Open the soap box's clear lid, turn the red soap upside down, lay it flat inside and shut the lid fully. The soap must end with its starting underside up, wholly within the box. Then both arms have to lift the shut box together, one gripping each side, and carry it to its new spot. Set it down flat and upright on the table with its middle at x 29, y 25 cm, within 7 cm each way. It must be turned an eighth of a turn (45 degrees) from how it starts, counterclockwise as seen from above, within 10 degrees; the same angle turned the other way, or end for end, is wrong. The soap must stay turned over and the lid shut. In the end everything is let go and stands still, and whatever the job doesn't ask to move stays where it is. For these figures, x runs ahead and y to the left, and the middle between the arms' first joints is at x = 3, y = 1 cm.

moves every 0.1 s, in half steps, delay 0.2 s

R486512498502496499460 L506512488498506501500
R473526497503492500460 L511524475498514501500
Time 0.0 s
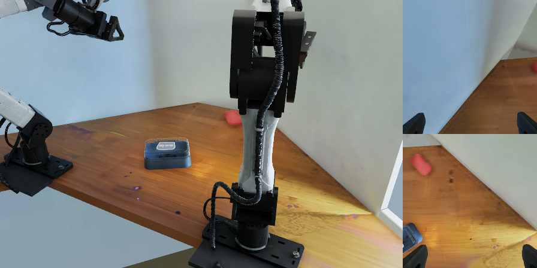C530 R547568453520590539588501453094 L436569514539556573587504450094

R454542494506488498460 L518542460498522504500
R441540493513484498460 L525544445498530504500
R453522496518490497460 L525526455500526500500
R458520500519492496475 L527526456502528499500
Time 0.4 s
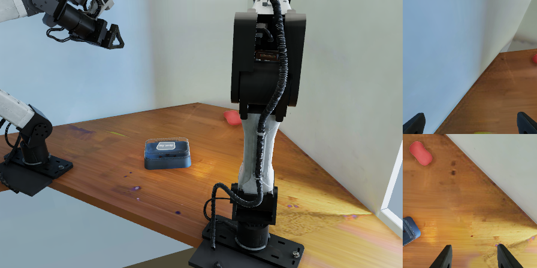C530 R540577451516592537592500460025 L437576509542560568583506444094

R457526506519492496492 L530532452502530499500
R447540501518490494500 L534542441499536498500
R469522505517496496500 L530520459502528496500
R470518506518496494500 L531518461501528494500
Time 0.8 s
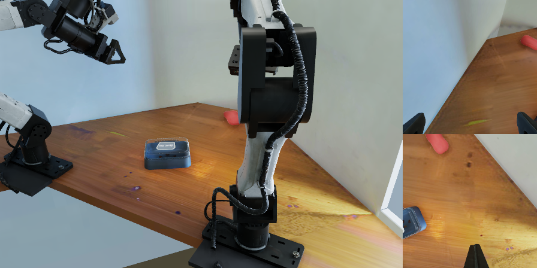C530 R530584449511590542595502470000 L440584501548564560574507433094

R464522508521496495500 L535522456501530494500
R450540502520490493500 L538536443499536496500
R468522503517496496500 L531520458501528494500
R471518508519500496500 L534518458503528493500
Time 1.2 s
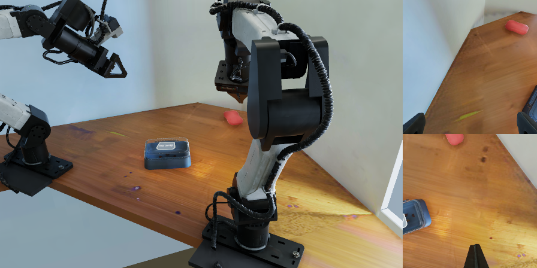C530 R522592448508589545598502479000 L443592494554567551564507423094

R464522511522498497500 L536520454501530492500
R449538504519492496500 L540534442500536493500
R469522508518498497500 L531520458500526493500
R469518512520500498500 L534518458500526493500
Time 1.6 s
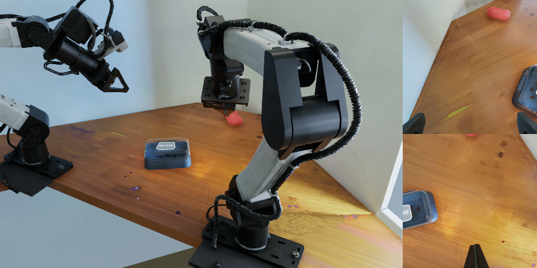C530 R514600446505587548599502487000 L446599486559569542553507415094

R462522512523498498500 L538520453500530493500
R447536506522492499500 L541534441498536494500
R467520509520498500500 L533522457498528494500
R466516514521498502500 L535520456498528494500
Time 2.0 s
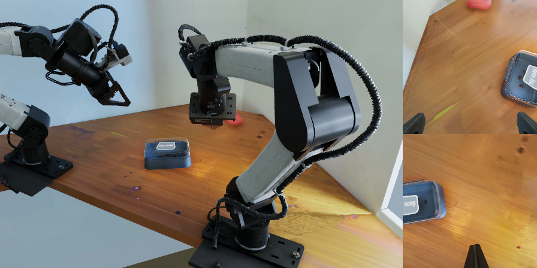C530 R506608445502586551600501495000 L449606479563571533541506409094

R459520515523498501500 L538524451497530492500
R449534507522494499500 L540534442498534494500
R463524510517498500500 L534526454498528494500
R472518515517500500500 L534516461497524492500
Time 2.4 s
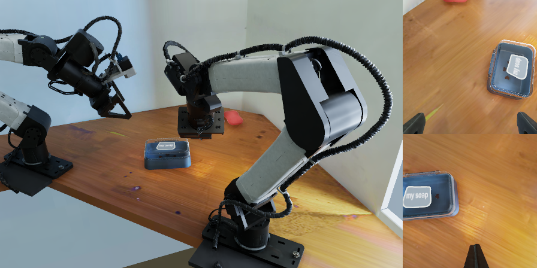C530 R498614444498583556600501503000 L452612472566572523528505404094

R474510519518502502500 L534508466499522491500
R473514514516500498500 L530512464497522492500
R478512511514500500500 L527508466497520492500
R487504512513504501500 L523502474499516491500
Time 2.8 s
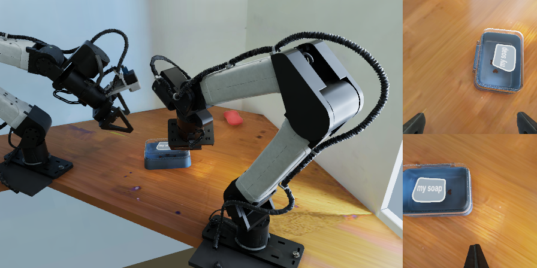C530 R493619443495581558600501507000 L454617467565574516519504402094

R489502513513504501500 L523500477499514491500
R491502511512504499500 L521500478500514493500
R491504509510502497500 L519502479498514494500
R493504507510502497500 L519504479498514494500
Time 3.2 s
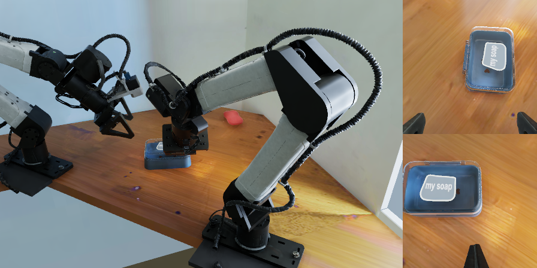C530 R490621444493580560600502509000 L455619465566574512515503401094

R493504507510504497500 L518504477498514494500
R494504509510504497500 L517502478498514494500
R499500508509504499500 L516498481500512493500
R504496509509506499500 L515494487500508493500
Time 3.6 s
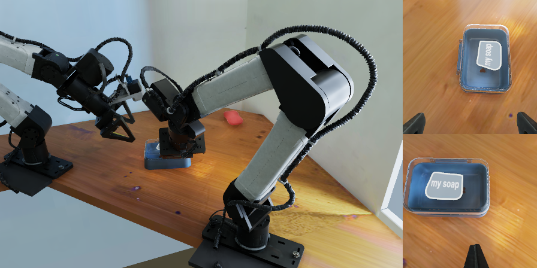C530 R488623443492579560599501511000 L456621463566574509511502401094

R506494508509506499500 L513494488500508493500
R506494508508506497500 L512494489498506494500
R507494507508506497500 L510494490498506494500
R506496505506506498500 L509494491499506496500
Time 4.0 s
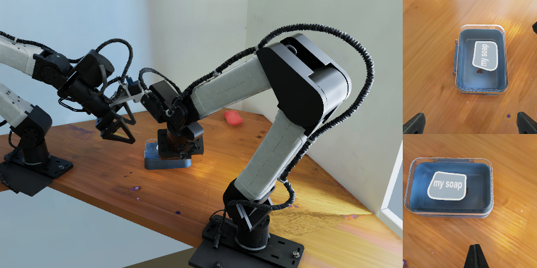C530 R488623444492579561599501511000 L457621463567574508510502401094

R503498505504504499500 L505496494
L504498495
hold
hold
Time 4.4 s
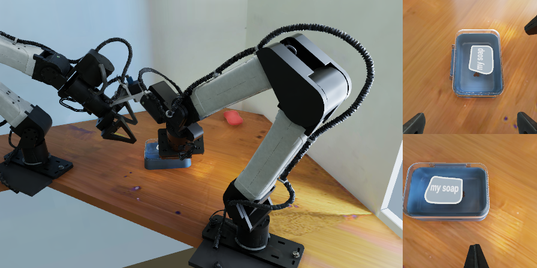C530 R488622445494577563600500509000 L458620461569572506507502400094

hold
hold
L504512495
L508526487502502499500
L515538487
